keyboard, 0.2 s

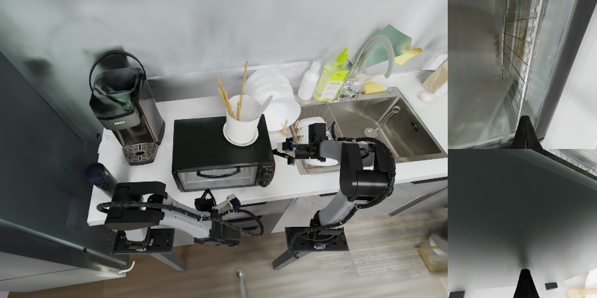R 174 783 487, -93 31 18, 6 -37 93, 0. L -71 804 331, -6 32 95, 19 93 -30, 0. Camera 899, -1 84 54, 100 1 0

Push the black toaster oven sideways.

R> a12 r7 s5 i2 q2 j1
